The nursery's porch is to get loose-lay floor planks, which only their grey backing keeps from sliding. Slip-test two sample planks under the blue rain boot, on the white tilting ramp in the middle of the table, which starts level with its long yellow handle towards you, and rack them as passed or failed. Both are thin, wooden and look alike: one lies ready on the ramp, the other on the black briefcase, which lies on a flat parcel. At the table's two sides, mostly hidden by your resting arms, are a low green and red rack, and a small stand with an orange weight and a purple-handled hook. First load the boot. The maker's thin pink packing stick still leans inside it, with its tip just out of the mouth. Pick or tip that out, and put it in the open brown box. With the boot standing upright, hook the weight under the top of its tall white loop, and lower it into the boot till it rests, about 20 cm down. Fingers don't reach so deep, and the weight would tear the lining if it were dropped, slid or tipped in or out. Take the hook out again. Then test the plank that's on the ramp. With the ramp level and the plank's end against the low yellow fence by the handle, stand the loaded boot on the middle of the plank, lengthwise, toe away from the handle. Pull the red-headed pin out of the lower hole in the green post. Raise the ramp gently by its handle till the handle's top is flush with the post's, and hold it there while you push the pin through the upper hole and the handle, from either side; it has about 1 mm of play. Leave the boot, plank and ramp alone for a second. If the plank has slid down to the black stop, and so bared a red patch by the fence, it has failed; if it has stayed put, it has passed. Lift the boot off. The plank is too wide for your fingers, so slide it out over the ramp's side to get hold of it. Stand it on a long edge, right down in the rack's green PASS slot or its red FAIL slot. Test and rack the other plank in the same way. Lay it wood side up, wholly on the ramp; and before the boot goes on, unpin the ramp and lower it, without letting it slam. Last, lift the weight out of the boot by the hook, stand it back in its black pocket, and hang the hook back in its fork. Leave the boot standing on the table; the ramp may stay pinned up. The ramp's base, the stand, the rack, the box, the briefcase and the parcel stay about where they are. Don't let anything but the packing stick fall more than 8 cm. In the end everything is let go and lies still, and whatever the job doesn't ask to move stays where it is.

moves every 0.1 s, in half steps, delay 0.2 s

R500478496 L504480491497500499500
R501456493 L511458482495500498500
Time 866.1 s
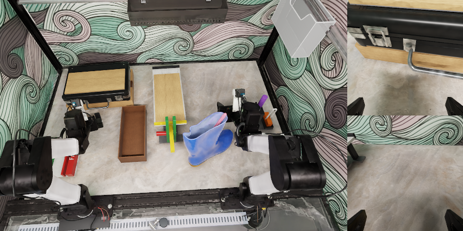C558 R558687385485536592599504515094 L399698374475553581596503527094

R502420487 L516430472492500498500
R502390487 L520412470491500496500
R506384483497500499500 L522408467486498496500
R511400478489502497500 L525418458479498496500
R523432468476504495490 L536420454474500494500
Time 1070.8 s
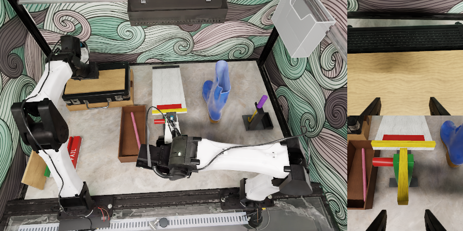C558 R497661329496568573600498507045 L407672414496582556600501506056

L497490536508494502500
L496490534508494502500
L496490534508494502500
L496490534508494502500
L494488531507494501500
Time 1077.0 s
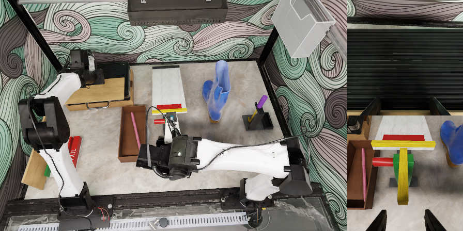C558 R497661329496568573600498507045 L407683419493575566600501509056

L498512497
L498510497
L498510497
L499510498
L498510497
L499500514
L497488531
L496462537
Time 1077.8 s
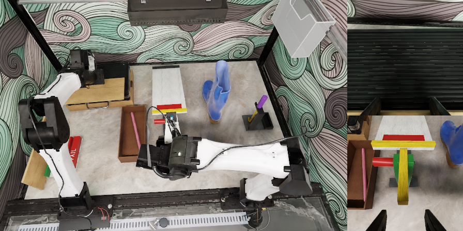C558 R497661329496568573600498507045 L407683419493575566600502508056

L497436539
L498402529510496497500
L500372528517494497500
L513378507528486489500
L528394484537476479500
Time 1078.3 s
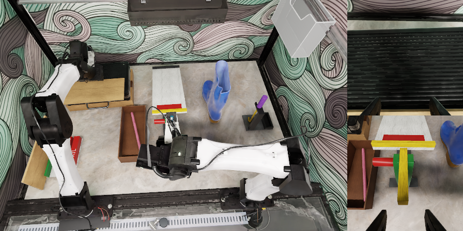C558 R497661329496568573600498507045 L407677420494581558600503507056

L539414464542466472500
L545404470556460468500
L550392488566458467500
L549390493571456467500
L545390498573454466500
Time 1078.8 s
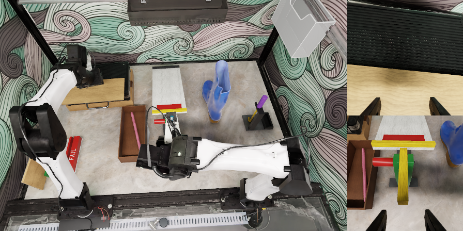C558 R497661329496568573600498507045 L412675405494581558598493520056

L541392495572452464500
L542392492573450463500
L540390489572450461500
L540390485572450461500
L539390483571450460500
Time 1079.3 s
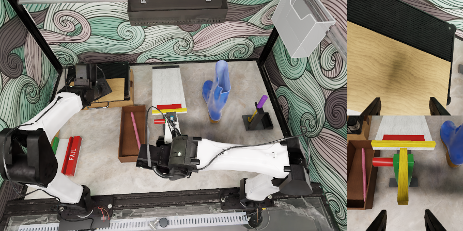C558 R497661329496568573600498507045 L422673391489569572588473540056

L533394481570450458500
L530400481569448456500
L525410483568448454500
L521418488567448453500
L513428495569448452500
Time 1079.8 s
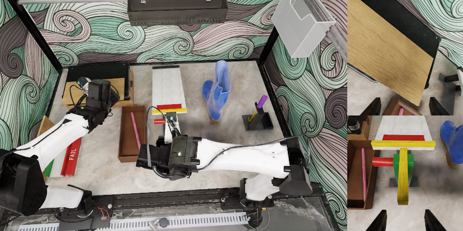C558 R497661329496568573600498507045 L430669381480555581572452550056

L509434500569448452500
L506442506570448449500
L502448512570450449500
L500462516567450448500
L498472517565452449500
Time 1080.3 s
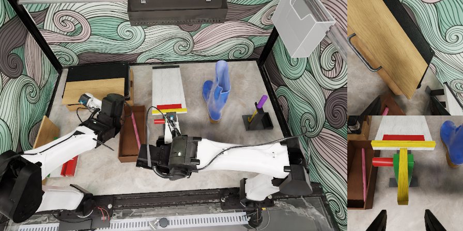C558 R497661329496568573600498507045 L433671376467541585550431553056

L501474518567454448500
L501474518569454447500
L501478518568456445500
L501478518565458449500
L500472516558466456500
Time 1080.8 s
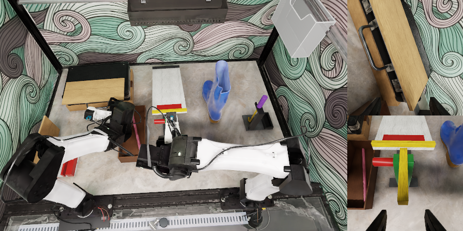C558 R497661329496568573600498507045 L432679376452530582525415546056

L499468519550474463500
L499462523544482468500
L500462525538488474500
L501466527534490479500
L499466526532490480500
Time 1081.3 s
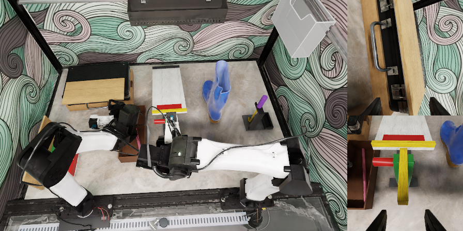C558 R497661329496568573600498507045 L431682377445526580511408537056

L497468527530490481500
L497468527530492481500
L500464525530492481500
L506460522530494481500
L509458520529496482500
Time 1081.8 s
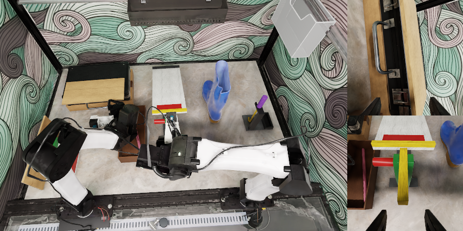C558 R497661329496568573600498507045 L429685379444525579508407535056

L509458520529496482500
L508458518527496483500
L508460518527496483500
L507462517524496486500
L506466515521496488500
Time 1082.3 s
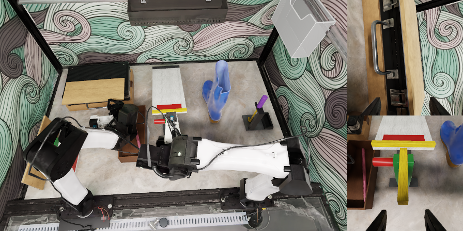C558 R497661329496568573600498507045 L429684380444523579506405532056

L504474511516496491500
L503484505510498494500
L501494502
hold
hold
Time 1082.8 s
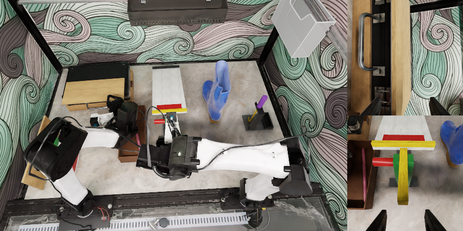C558 R497661329496568573600498507045 L430679382444519581499403522056

L501504497
L499504498
L499504498
L499504498
hold
L499504498
L499504498
L501504497
L501504497
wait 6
L491502512
L481506527498502501500
L473508538
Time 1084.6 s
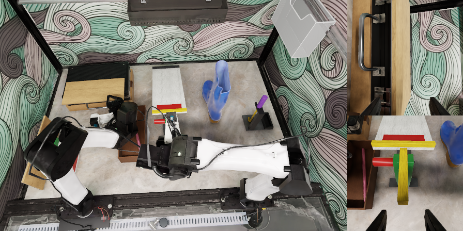C558 R497661329496568573600498507045 L430680382444519580500403523056

L474506547
L481496552505506497500
L486488556509506495500
L495482544510506494500
L504480532510506494500
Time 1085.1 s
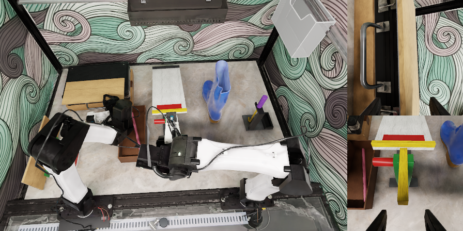C558 R497661329496568573600498507045 L423684387442521579502404528056

L510476522509506495483
L509472520509504495483
L508470518509504495471
L507468517509502495480
L505466513507502496469
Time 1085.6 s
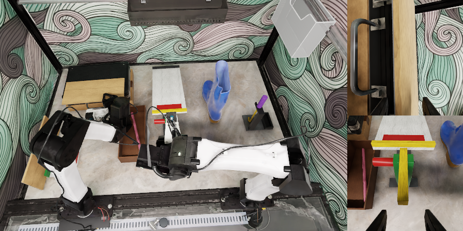C558 R497661329496568573600498507045 L423684389444521580501404527031

L503460514510502497479
L504458516510502497489
L504480511502504499492
L506482506497504502494
L507466505497504502494
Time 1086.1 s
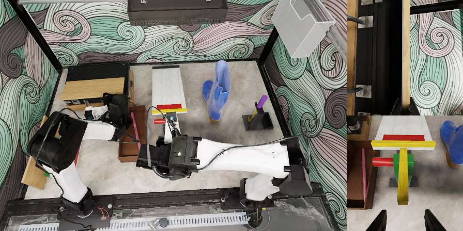C558 R497661329496568573600498507045 L423679390443518580499402521008

L508450502497504502494
L508434502
L508424502
L508416507505502497494
L508424509510502497494
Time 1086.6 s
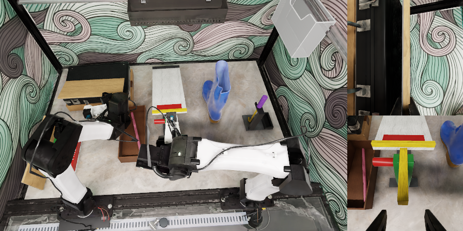C558 R497661329496568573600498507045 L422677389443521579501404527008

L508438509513502495494
L508450509513502495494
L508454509513502495494
L508452509515500494494
L509450511517500493494
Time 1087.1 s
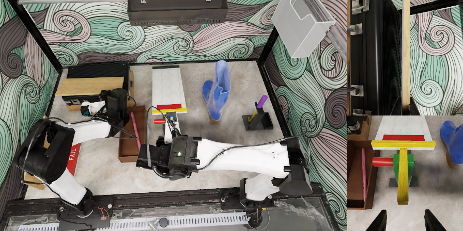C558 R497661329496568573600498507045 L422673389443523579503405530008

L508450509517500493494
L507460508513500495494
L505476504510500497494
L501492502
hold
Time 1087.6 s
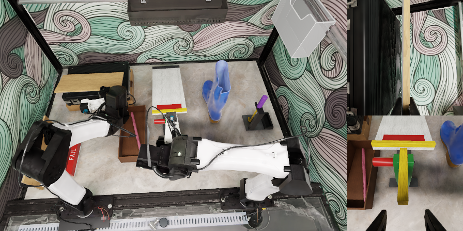C558 R497661329496568573600498507045 L423667390444520581500403524008

hold
L497504499
L497506499
L497506499
L497508499
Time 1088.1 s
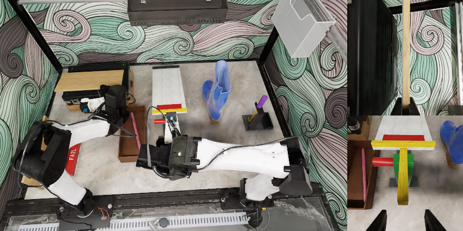C558 R497661329496568573600498507045 L424666391444519581500403522008

L499508498
L499508498
L499508498
L497508499
L497508499
L499506498
L499506498
L499506498
L499506498
L499506498
L513500499496512498494
L525492500497524495494
L542484501496538493494
L554468502499548489494
L562456504502554487494
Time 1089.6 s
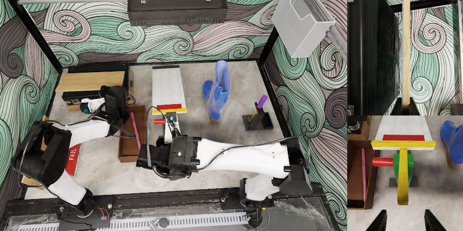C558 R497661329496568573600498507045 L425668390449521583501403525008

L566456504502558487494
L570462502499560487494
L572466501498560488494
L567466501498560488494
L566466499499560487494
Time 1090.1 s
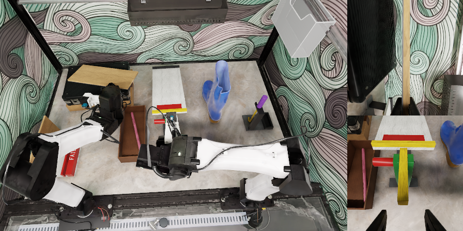C558 R497661329496568573600498507045 L435662391475524594501403525008

L566464499501560486494
L570462497503560485494
L571460496506562485494
L571456496507562484494
L571452496511562482494
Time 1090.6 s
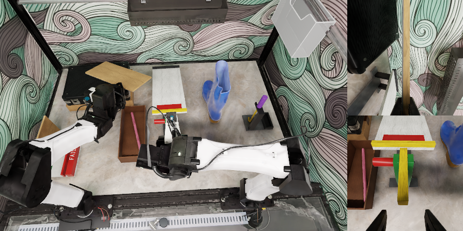C558 R497661329496568573600498507045 L446663391509531595503405531008

L572452498510562481494
L573454500511562480494
L574458502512564481494
L573460500514564480494
L572456501516564479494
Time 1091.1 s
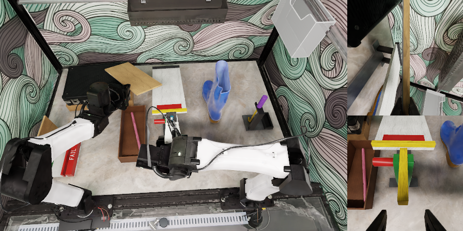C558 R497661329496568573600498507045 L454665390536533587505406534008

L572448501518564478494
L571444499519564478494
L569444496522564478494
L563448494520560479494
L566448486521558481494
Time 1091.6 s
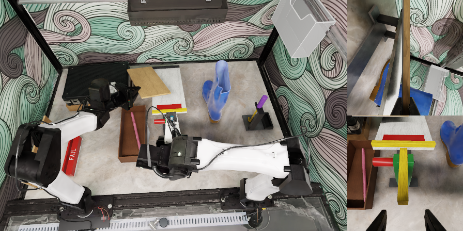C558 R497661329496568573600498507045 L463670391562532571506407536008

L573450475520554482494
L571454467518548483494
L570456465516546484494
L572458464517544486494
L573462463514544485494
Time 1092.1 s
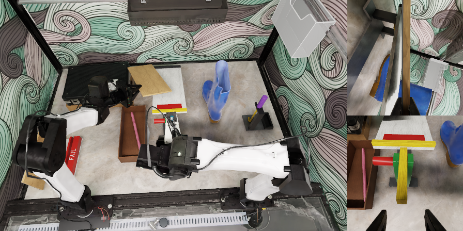C558 R497661329496568573600498507045 L464671394570528566506406534008

L573464463514544485494
L572464461514542488494
L568462462514540488494
L565460461512540489494
L565460461512538489494
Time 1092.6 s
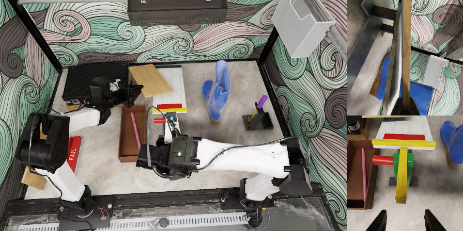C558 R497661329496568573600498507045 L466672395572526564506405532008

L563460462512538489494
L563460462512538489494
L563460462511538487494
L557460463511538487494
L551458464511536487494
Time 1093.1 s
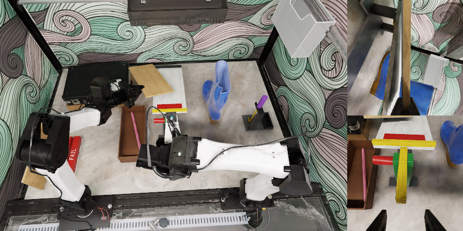C558 R497661329496568573600498507045 L468672394573526563506405532008

L548458466510534490494
L543458466510532490494
L541458467510532490494
L539460467510532490494
L532464471510528490494
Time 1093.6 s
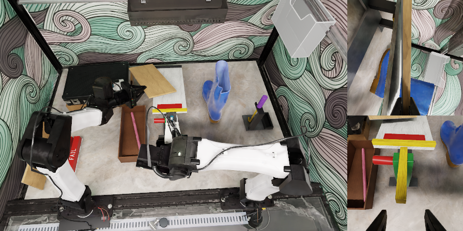C558 R497661329496568573600498507045 L470672394575525561506405531008

L525470475508524491494
L494492494502506496494
L468514516495488503494
L461520524491480505494
L469522522491482505494
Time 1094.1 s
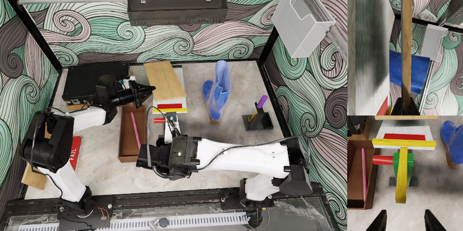C558 R497661329496568573600498507045 L480664387588515545505403523008

L480520514491486505494
L490518506493490504494
L495516503495494503494
L496510500
L498506497
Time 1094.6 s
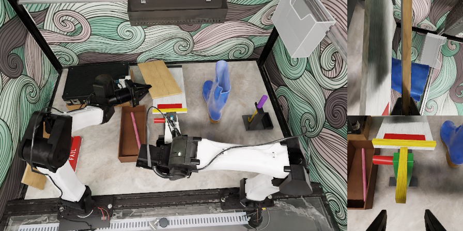C558 R497661329496568573600498507045 L476666390584517551505403525008

L500504496
hold
L502496499
L502494499
L502494499
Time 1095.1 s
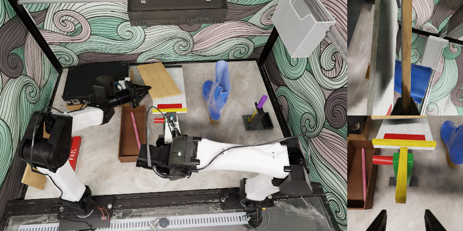C558 R497661329496568573600498507045 L475668389584519551505404527008

L499496498501510497494
L499496498500518496494
L498498497501528493494
L502498499501534493494
L505502497501538493494
L508506493498538492494
L507506489498540492494
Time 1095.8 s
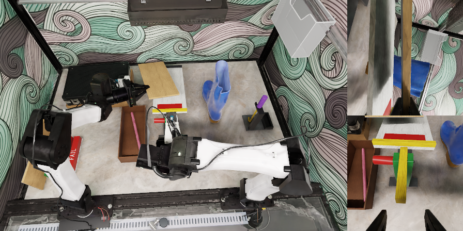C558 R497661329496568573600498507045 L474667390589516542505403526008

L505508488495540491494
L505506488496532493494
L506506490495522496494
L506508490496514498494
L506508494495510498494
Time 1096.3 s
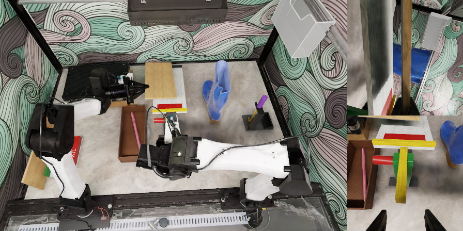C558 R497661329496568573600498507045 L474666389595512527505403524008

L503508498495508498494
L504508500495508498494
L504508500497506499494
L502506499
L502504499
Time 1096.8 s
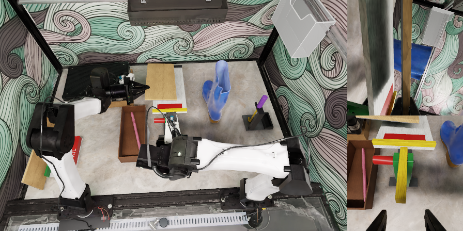C558 R497661329496568573600498507045 L474667388597512523506403525008

hold
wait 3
L499510494
L497522486
L497522486
L496530481
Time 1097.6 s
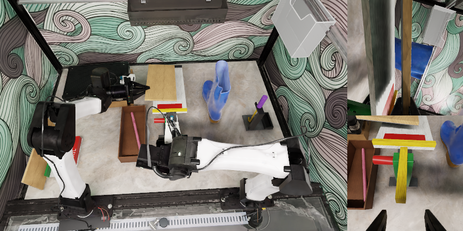C558 R497661329496568573600498507045 L475667388597512522506404526008

L496530481500502500494
L497526483
L498526485
L498526485
L497522486
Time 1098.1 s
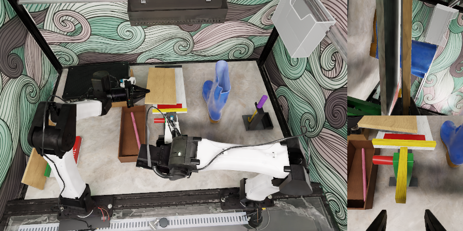C558 R497661329496568573600498507045 L474671386597512521506404526008

L498518488
L497512490
L497510486
L498510480
L498510476
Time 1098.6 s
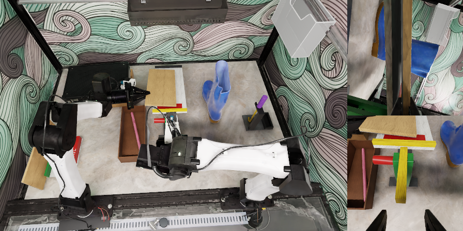C558 R497661329496568573600498507045 L474672385597512521506404526008

L500504475
L499502478
L498500480
L498500480
L498500480495498498494
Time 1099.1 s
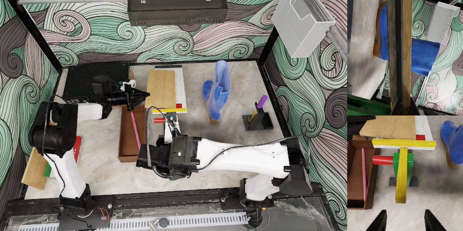C558 R497661329496568573600498507045 L474674384597511521506403524008

L498500480495498498494
L499500487493500499494
L502500495
L502502495
L502500495
